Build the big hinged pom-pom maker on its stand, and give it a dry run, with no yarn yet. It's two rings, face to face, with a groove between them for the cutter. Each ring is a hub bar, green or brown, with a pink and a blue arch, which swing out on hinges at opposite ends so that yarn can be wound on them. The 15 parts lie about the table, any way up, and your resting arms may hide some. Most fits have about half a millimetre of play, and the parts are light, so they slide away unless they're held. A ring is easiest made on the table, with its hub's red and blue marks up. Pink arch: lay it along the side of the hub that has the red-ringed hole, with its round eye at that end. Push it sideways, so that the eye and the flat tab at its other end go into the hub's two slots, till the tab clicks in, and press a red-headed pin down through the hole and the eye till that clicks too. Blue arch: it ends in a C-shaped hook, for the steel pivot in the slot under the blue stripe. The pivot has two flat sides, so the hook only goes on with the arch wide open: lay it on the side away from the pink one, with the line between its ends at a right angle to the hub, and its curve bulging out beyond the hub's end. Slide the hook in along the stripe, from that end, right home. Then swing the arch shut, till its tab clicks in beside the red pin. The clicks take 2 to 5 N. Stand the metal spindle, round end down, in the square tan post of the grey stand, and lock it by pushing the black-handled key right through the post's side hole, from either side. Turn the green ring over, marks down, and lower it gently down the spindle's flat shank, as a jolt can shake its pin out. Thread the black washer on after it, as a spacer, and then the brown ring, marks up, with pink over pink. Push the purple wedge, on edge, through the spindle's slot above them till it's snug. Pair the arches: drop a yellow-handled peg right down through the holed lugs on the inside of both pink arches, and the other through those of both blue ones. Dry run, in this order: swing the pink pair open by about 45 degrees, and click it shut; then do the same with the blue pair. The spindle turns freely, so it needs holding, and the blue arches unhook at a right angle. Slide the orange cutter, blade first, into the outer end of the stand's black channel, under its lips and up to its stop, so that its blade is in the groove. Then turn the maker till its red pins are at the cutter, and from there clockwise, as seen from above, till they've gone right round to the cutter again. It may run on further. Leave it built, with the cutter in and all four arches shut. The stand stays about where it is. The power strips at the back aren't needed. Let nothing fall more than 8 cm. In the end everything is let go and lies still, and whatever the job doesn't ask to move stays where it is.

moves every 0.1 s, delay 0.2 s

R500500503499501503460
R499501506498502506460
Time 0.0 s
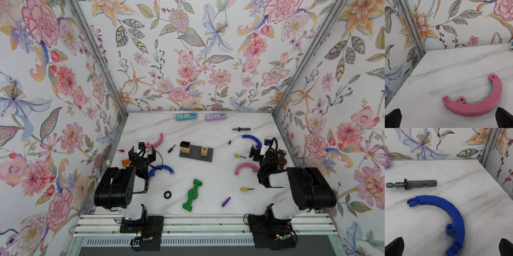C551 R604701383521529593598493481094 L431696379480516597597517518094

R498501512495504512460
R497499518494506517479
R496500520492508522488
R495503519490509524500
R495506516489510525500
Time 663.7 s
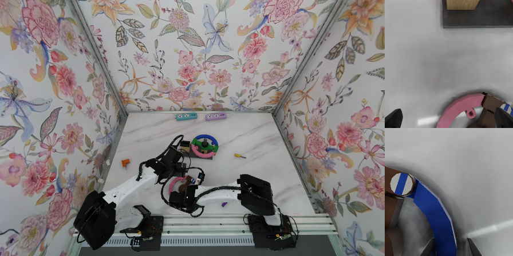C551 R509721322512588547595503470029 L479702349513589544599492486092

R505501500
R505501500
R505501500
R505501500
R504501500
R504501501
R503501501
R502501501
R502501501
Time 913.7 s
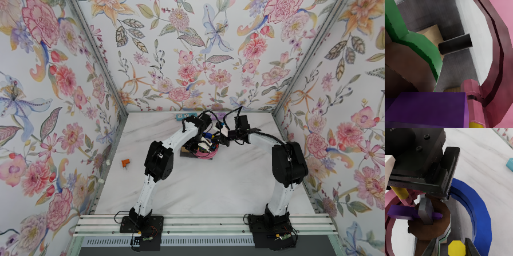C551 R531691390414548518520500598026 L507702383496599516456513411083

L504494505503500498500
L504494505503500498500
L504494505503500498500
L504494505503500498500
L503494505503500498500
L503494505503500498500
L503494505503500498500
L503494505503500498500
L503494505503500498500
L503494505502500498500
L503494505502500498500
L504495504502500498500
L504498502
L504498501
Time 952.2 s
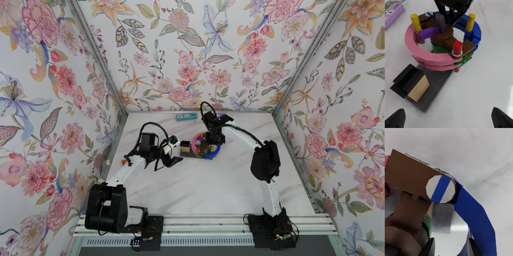C551 R533698386500597522600500499032 L484686364576554535543498410086

R498503500
R497503499
R497502499
R497502500
R497501500
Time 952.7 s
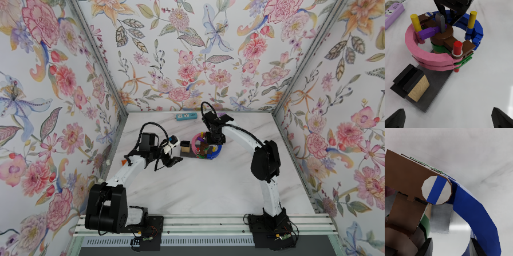C551 R534699386500598522600500500036 L484686364576554535543498410086

R497501500
R497501500
R497501500
R497501500
R497501500
R497501500
R497501500
R498501501
R498501501
R498501501
R498501500
R498501500
R498501500
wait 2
R500500501
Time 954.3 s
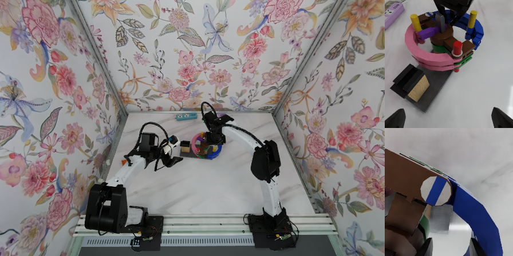C551 R534699386500598521600500500036 L484686364576554535543498410086

hold
R501500501501501500505
R501500500501500500505
R501499500501500500506
R501497501
R501495501501500501505
R501495500
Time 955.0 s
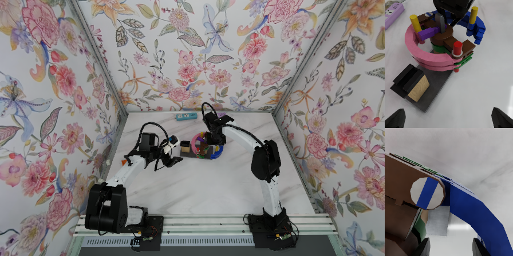C551 R535700386500598521600500499042 L484686364576554535543498410086

R501495500501500501505
R500494499
R500494499
R500493499
R501493499501499500505
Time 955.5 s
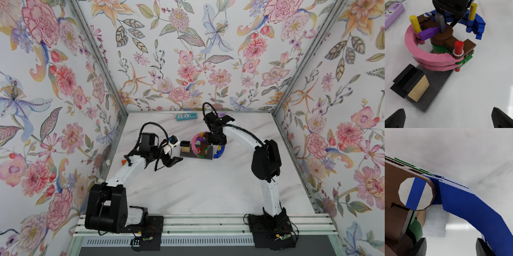C551 R536701386501598521600500499049 L484686364576554535543498410086

R502493499501499500505
R501493499501499501506
R501493499
R501493499502499501505
R500493499
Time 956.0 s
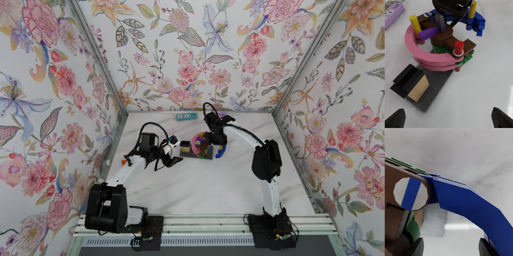C551 R537701386501598521600500499055 L484686364576554535543498410086

R500493499501500501505
R500493500
R501493500502500501505
R501493501
R501493501502500501505
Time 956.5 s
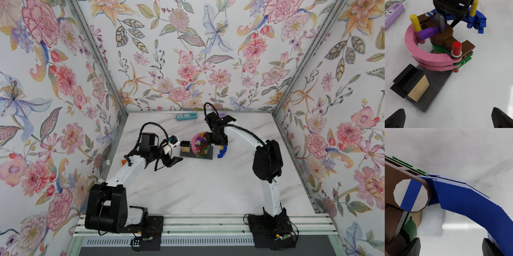C551 R538701386501598520600500499061 L484686364576554535543498410086

R500493502
R501493502502500501505
R501493502
R500494502
R499494503
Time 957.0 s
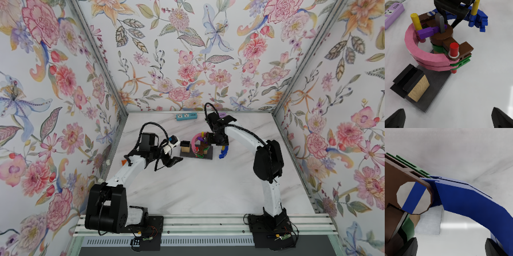C551 R538701385501598520600499500067 L484686364576554535543498410086

R499494503
R499494503
R499493503
R499494503
R499494503
R499494503
R499494503
R499494503
R499494503
R499495503
R499495503
R499496502
R500497502
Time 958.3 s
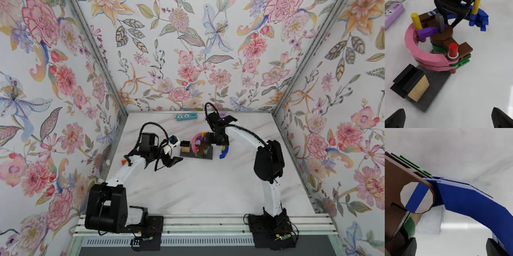C551 R538700385500598520600500500069 L484686364576554535543498410086

R500497502
R500497502
R500497501
R499497501
R500497501
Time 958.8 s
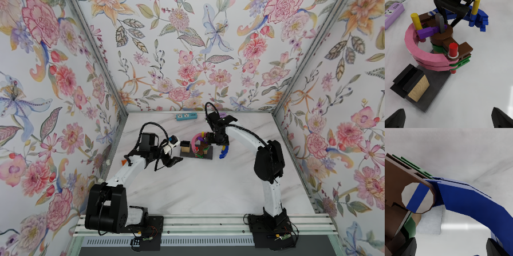C551 R538700386500598521600500500069 L484686364576554535543498410086

R500497501
R500497501
R500497501
R500497502
R500490502
R500484503
R500468503
R500456503
R504458497496498501500
R510472488490496500500
R517498476482492501500
R522514471477488504500
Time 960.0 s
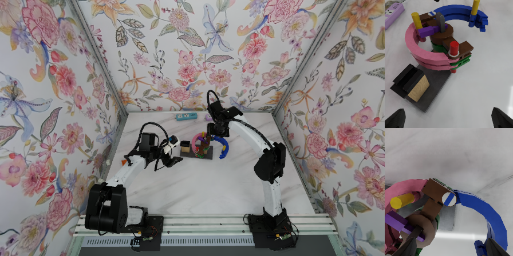C551 R535681390491595531600509501069 L484686364576554535543498410086

R521520468475485507500
R518515466477483511500
R514506465479481514500
R512500463480480516500
R510499464481481517524
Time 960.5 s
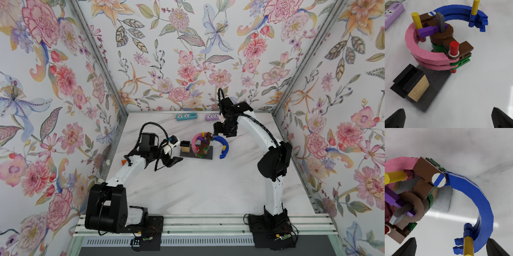C551 R542681386478597512597521509069 L484686364576554535543498410086

R510502464480482516524
R506503468483485512513
R503507472486488509500
R500513476487491506500
R501516478488493504500
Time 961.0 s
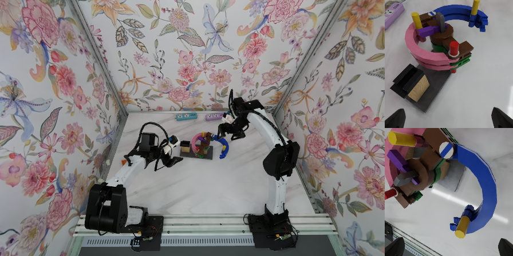C551 R546679380460591496589540522093 L484686364576554535543498410086

R503513482490495503500
R503512486491496502500
R503511488493497502500
R502511489493498501500
R502510489493499501500
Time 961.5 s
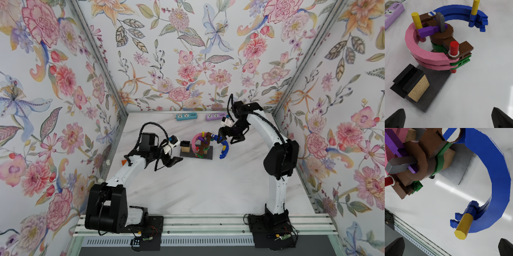C551 R546683377456589488586545525093 L484686364576554535543498410086

R502505490494499501500
R502503489494499501500
R503502489494499500500
R503502488494499500500
R503502488493499500500
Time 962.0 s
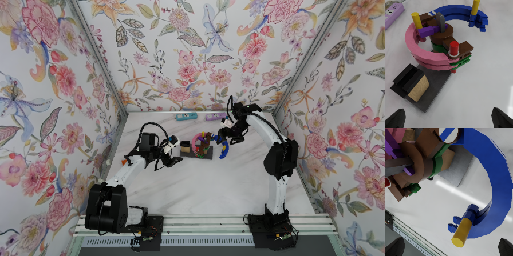C551 R546685377456589487585546525093 L484686364576554535543498410086

R503502488493499500500
R503502488493499500500
R503502488493499500500
R503502488493499500500
R503502488493499500500
R503502488493499500500
R503502488494499500500
R502502490494499500500
R501502493496499500500
R501502495497500499500
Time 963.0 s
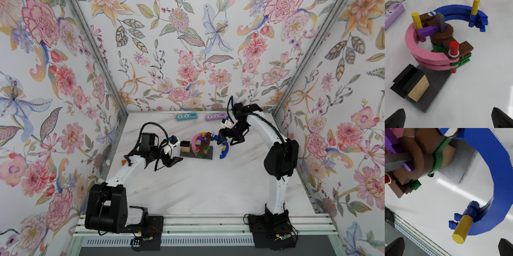C551 R546685376455588485585547525093 L484686364576554535543498410086

R501502496
R501502496
R501502496
R501503496
R501503497
R501502496
R501502497
R501502497
R501502497
R501502497
R503505497497499499500
R505508498497497499500
R506514500498496500500
R506519501498496500500
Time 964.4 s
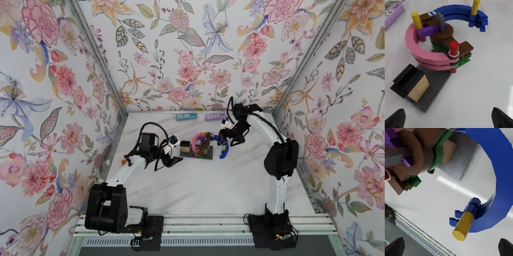C551 R546685374455588483584548524093 L484686364576554535543498410086

R504524501498497499500
R501526502
R499522504
R499520505
R499518505
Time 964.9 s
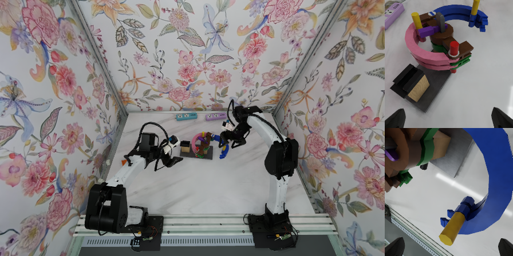C551 R548690373456588480584548526093 L484686364576554535543498410086

R499519504
R499518503
R499517504
R499518503
R499517503
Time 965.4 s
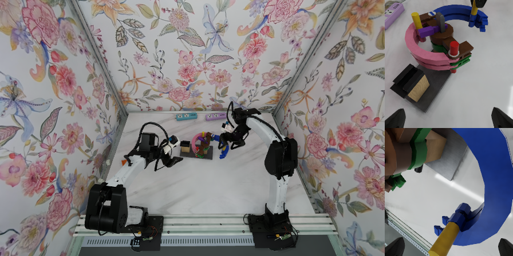C551 R548693374456588481584548526093 L484686364576554535543498410086

R499515503
R499512503
R499511502
R500511501
R500510501
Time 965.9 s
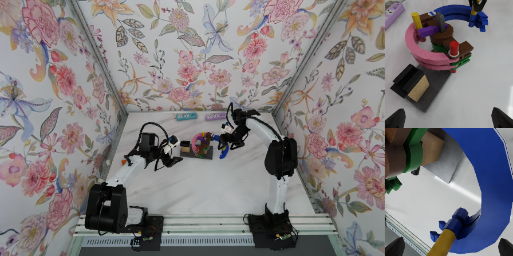C551 R548695374456588481584548527093 L484686364576554535543498410086

R500510501
R500510501
R500510501
R500510501
R500510501
R500510501
R500510501
R500509500
R500510500
R500510500
R500509500
R500509501
R500509501
R500509501
R500509501
R500509501
R500508501
R500505500
hold
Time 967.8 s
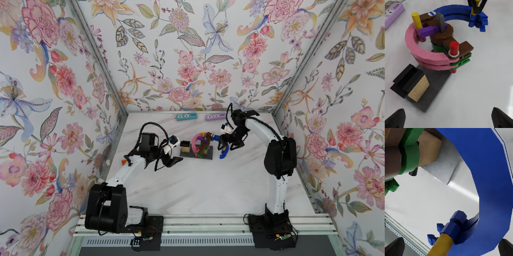C551 R548697375456588480584548527093 L484686364576554535543498410086

hold
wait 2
R498500498500502500500
R496500497500505500500
R492498496500509500500
R489494497501513500500
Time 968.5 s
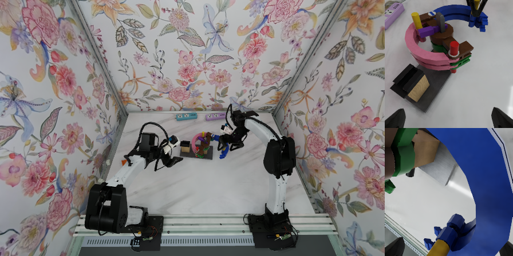C551 R548699374456588480584548526093 L484686364576554535543498410086

R485487498503515501500
R484483499505516502500
R484482501505517502500
R484485502505518502500
R483486503504518502500
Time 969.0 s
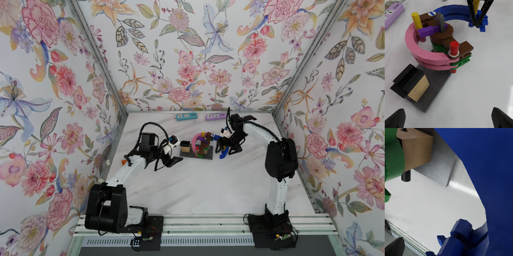C551 R545702371455588483587547514093 L484686364576554535543498410086

R484487503504518502500
R484486505504518501500
R484486505505519501500
R484485506505519501500
R485485507505518502500
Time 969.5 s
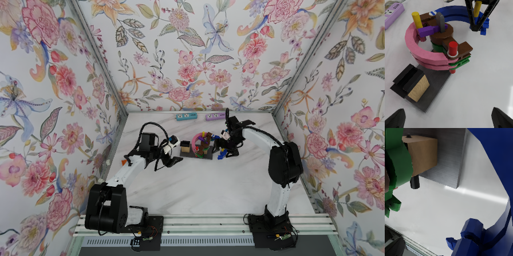C551 R540701369454588490589546497093 L484686364576554535543498410086

R489485509505515502500
R490486509505513502500
R490486509505513502500
R489485507506513502500
R488485507506513502500
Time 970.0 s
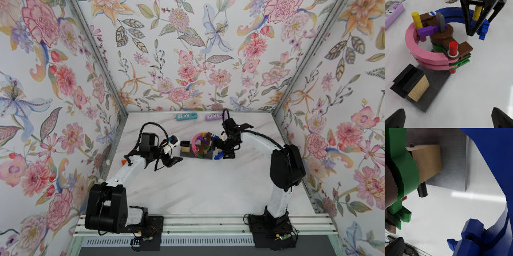C551 R536702369453588498587546483093 L484686364576554535543498410086

R489484508506512502500
R492484509506510502500
R495485509506507502500
R497485508506505502500
R497484507506504502500
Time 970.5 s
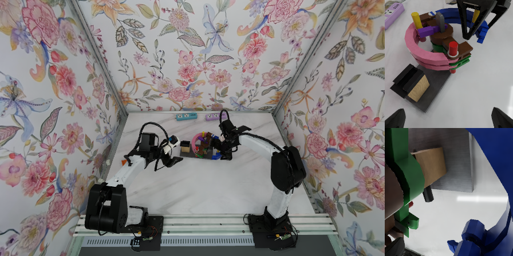C551 R533702369454589503585545474093 L484686364576554535543498410086

R497484506505503502500
R497484505505502502500
R497484505505502502500
R497484505505502502500
R497484505505502502500
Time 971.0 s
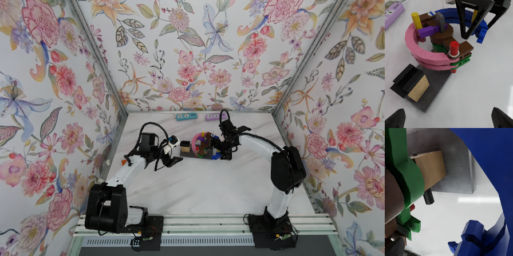C551 R533702369454589504585545472093 L484686364576554535543498410086

R497484505505502502500
R497484505505502502500
R498486505505502502500
R498489505505501501500
R498494504503501501500
R499498503
R499499503
R499499503
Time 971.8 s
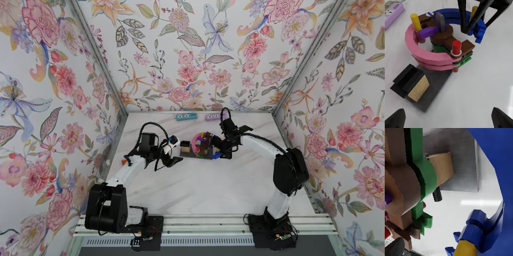C551 R532698370453588508584548472093 L484686364576554535543498410086

R499499502
R499499503
R499499502
R499499502
R499499502
R499499503
R499499502
R499499502
R497499502501502500500
R495499502500504500500
R491499503500508500500
R490499503500511500500
R488498504500513500500
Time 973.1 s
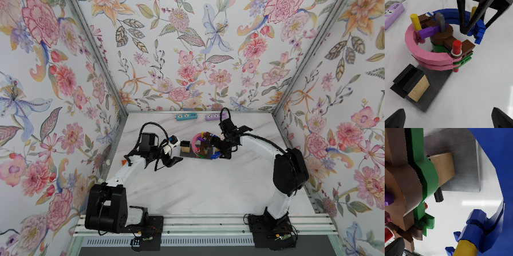C551 R531698370453588509583547471093 L484686364576554535543498410086

R489499505500514501500
R490499506501515501500
R491499507501516500500
R491500507501516500500
R491500507501515500500
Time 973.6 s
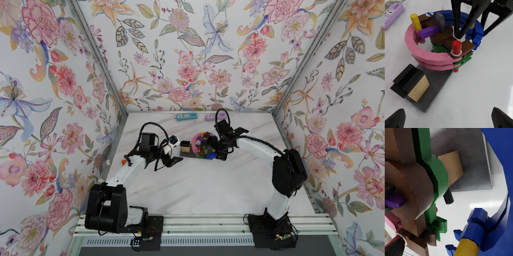C551 R526698370454588515578547459093 L484686364576554535543498410086

R495500507501512500500
R496501508500512500500
R496501508500512500500
R495501508501511500500
R493501508501510500500
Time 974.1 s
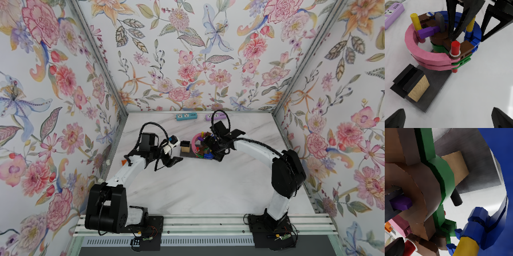C551 R523697371457588520572547449093 L484686364576554535543498410086

R493501509501510500500
R496502509501508499500
R497502509501505499500
R498503509501503499500
R499504508
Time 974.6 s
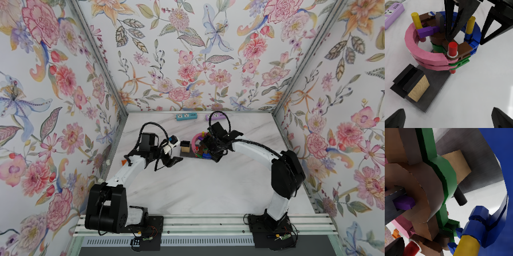C551 R521697371459588525565547441093 L484686364576554535543498410086

R499504508
R499504507
R499504507
R499505507
R499505507
R499505507
R499505507
R499505507
R499505507
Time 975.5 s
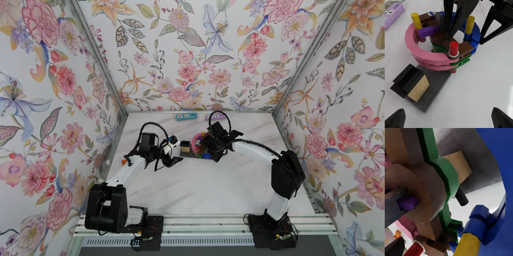C551 R520697371459588526565548440093 L484686364576554535543498410086

R500504505
R500503505
R500502504
R500501504
R500501504
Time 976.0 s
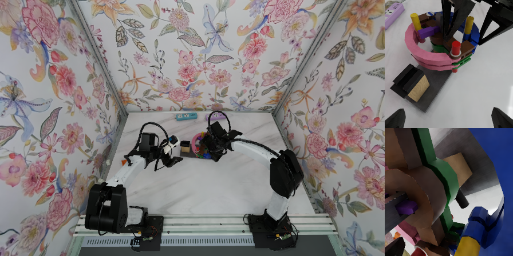C551 R520697372460588525565547440093 L484686364576554535543498410086

R500501504
R500501504
R500501504
R500501504
R500501504
R499501504
R499500503
R499499503
R499499503
R499499503
R498499503
R498499503
R498498503
R498498503
R498499501500500499500
R498500500499500497500
R498501499497499495500
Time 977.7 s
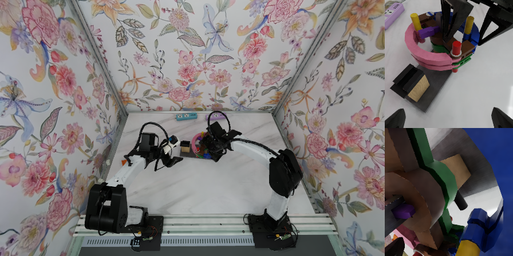C551 R520698372461589525565546439093 L484686364576554535543498410086

R499502497497499493500
R500501497497499495500
R502501497499500497500
R502500497
R502500497
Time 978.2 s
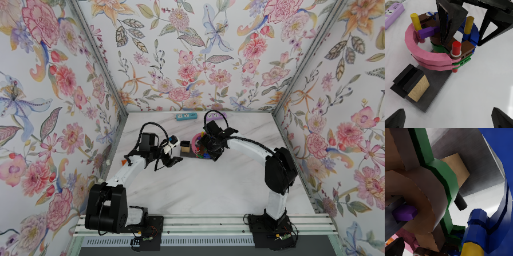C551 R519699372466591522568540438093 L484686364576554535543498410086

R502500497
R502500497
R502500497
R501500496
R501500497
R501500497
R501500497
R501500497
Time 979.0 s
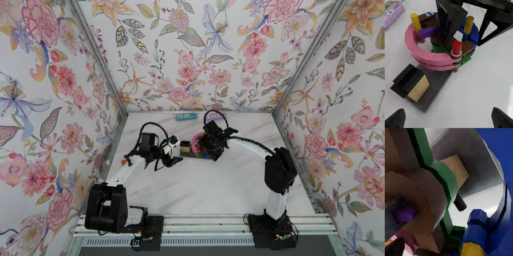C551 R520699372467591523568540438093 L484686364576554535543498410086

R501500497
R501500497
R501500497
R501500497
R501500497
R501500497
R501500497
R502500497
R501500497
R501499498
R500498498
R500497498
R500498498498499498500
R500499498496499496500
R500500498494499494500
R499504499491499492500
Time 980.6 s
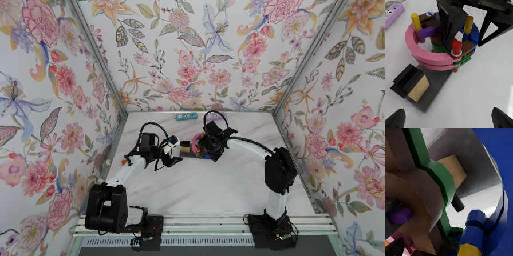C551 R520699372467592522568539438093 L484686364576554535543498410086

R502510497489499489500
R503512496488499488500
R504510496490499489500
R504509495491499490500
R505508495493499492500
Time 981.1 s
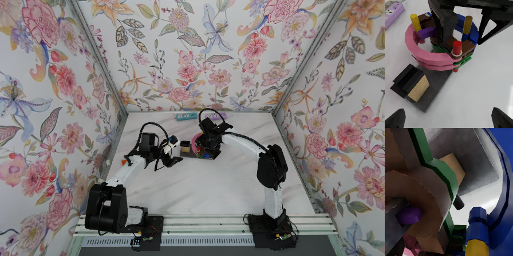C551 R519699373475596514571528436093 L484686364576554535543498410086

R505507495494499494500
R505506495495499496500
R503506496496499497500
R503506497497499497500
R502506498497499497500
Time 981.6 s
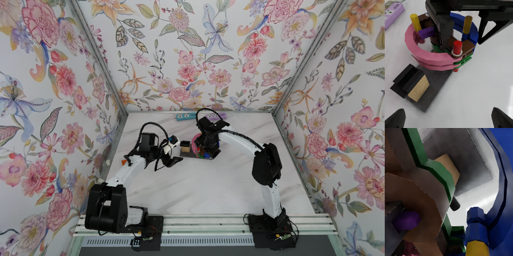C551 R519699373480597511573522435093 L484686364576554535543498410086

R502506498497499497500
R502506497497499498500
R502506497497499498500
R501506497497499498500
R502506497497499498500
R502506497497499498500
R502506497497499498500
R502506497496499498500
R502506497496499498500
R501505498497499498500
R501504498497499498500
R501503498
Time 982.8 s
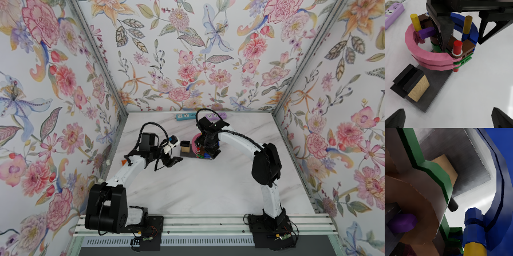C551 R519700372481598510573521435093 L484686364576554535543498410086

R500503498
R501504498
R501504498
R500504499
R500504498
R500504498
R501504498
R501504498
R501504498
R501504498
R501504498
R500503499
hold
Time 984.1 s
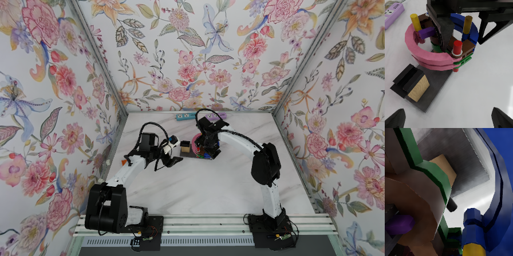C551 R520700372482598509573520435093 L484686364576554535543498410086

hold
hold
hold
hold
hold
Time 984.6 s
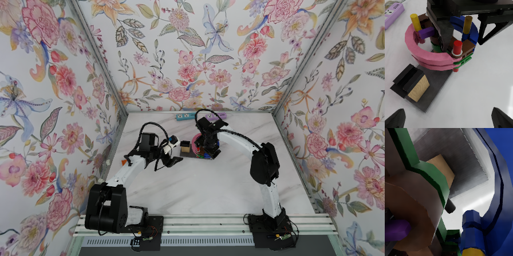C551 R520701372483598508574518435093 L484686364576554535543498410086

hold
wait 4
R500500499500500501465
R500500500500500501465
R500500500501500501481
R500500501501501500487
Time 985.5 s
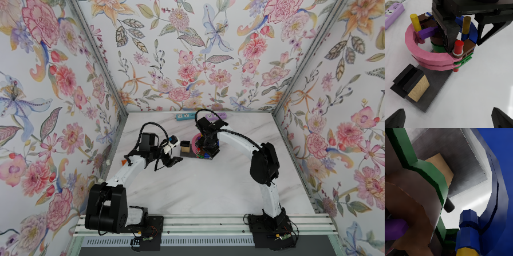C551 R520701372483598507574517435077 L484686364576554535543498410086

R500500500501501500487
R501500501501501500487
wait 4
R501500501501501500514
R501500501501501500514
R501500501501501500511
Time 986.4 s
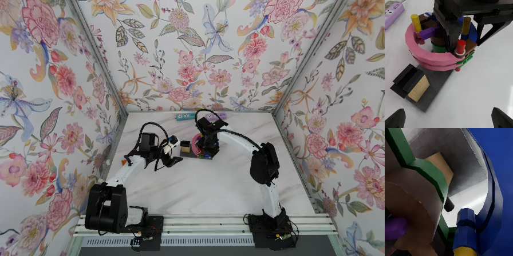C551 R520701371483598507574517435073 L484686364576554535543498410086

hold
R502499499
R502498500
R501497500
R501496500
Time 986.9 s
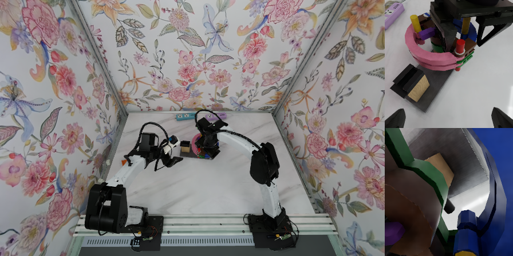C551 R519702372483598507574518435085 L484686364576554535543498410086

R501496500
R501496500
R501496500
R501496500
R501496500
R500496500
R500496500
R500496500
R499496500
R499496500
R499496500
R499490500 L494502501499500503460
R499484500 L488504501498500506460
R499470500 L476508503495500513479
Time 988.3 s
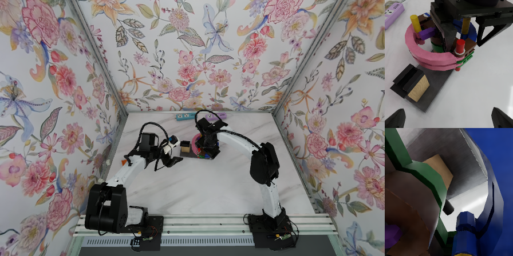C551 R520702372483598507574517434085 L484686364576554535543498410086

R499458500 L464511505492499518500
R502452498 L456516504489499523500
R507455493 L453521498487500525500
R514465493499501499500 L452524494485501526500
R519475495500503500500 L452524492485501527500
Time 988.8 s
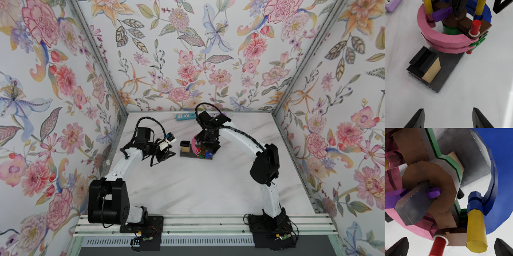C551 R518688373480597511573523435085 L475687368566567533545500411046

R524487502504507502500 L451523492484501527500
R528490511509510506500 L450522491484502527500
R527492520514512509500 L448521492484501527500
R521491529518513512500 L448520492484501527500
R512492530517510511460 L448519491484501527500
